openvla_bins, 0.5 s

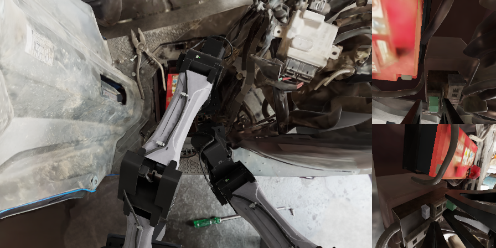R 64 -3 739, -8 -59 80, -18 -79 -59, 0. L 38 -34 743, 5 32 95, 99 -13 -1, 29. Camera 774, -6 -16 -98

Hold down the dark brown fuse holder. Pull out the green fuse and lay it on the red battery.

130 133 133 124 132 128 0 128 128 129 127 128 128 79
